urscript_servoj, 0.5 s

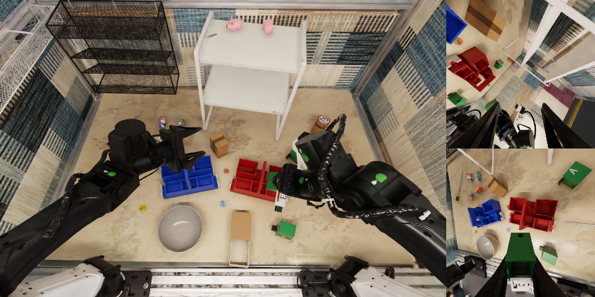R joints 34 63 60 -56 -3 44, 224 -144 205, 39 33 -86, -7 -92 -39, 34. L joints -24 72 44 7 28 -111, 328 72 236, 55 -77 -32, 60 10 80, 62. Camera -2 0 744, 52 1 -86, 0 -100 -1
servoj([0.5961, 1.1032, 1.0530, -0.9735, -0.0560, 0.7600]) # right
rq_move(164) # right
servoj([-0.4217, 1.2632, 0.7711, 0.1302, 0.4974, -1.9456]) # left
rq_move(87) # left

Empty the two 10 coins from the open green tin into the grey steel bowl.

servoj([0.6522, 1.2710, 1.0448, -0.3358, -0.1026, 1.6484]) # right
rq_move(194) # right
servoj([-0.4267, 1.2699, 0.7648, 0.1643, 0.5106, -1.9471]) # left
